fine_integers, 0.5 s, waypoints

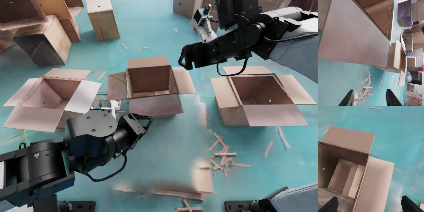R 428 -114 263, 61 38 -70, 42 -90 -13, 84. L 223 39 190, 65 -57 -50, 20 -51 83, 44. Camera 37 -7 554, 57 1 -82, 0 -100 -2
42765,-11411,26327,-26104,-5021,-10448,8430,22339,3867,19014,20764,6305,6552,4440

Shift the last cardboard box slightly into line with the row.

37321,-16914,28548,-26884,-4224,-10585,9372,23024,4316,19064,17917,7493,7307,6010
